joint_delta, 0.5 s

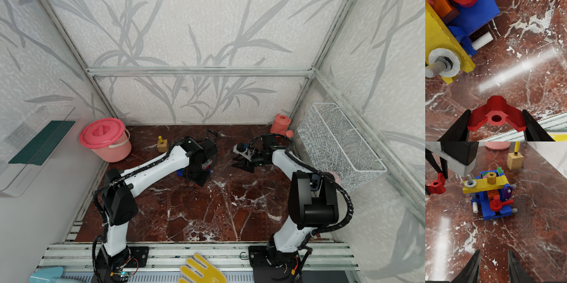R joints -1 101 67 -36 -57 -67, 364 -166 132, 19 84 -51, 97 -22 0, 32. L joints -48 118 108 -79 0 -17, 268 9 121, 0 -1 -100, -50 -87 1, 53. Camera -53 -57 797, 64 0 -77, 0 -100 0

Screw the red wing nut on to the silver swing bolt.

L532501583459512044489
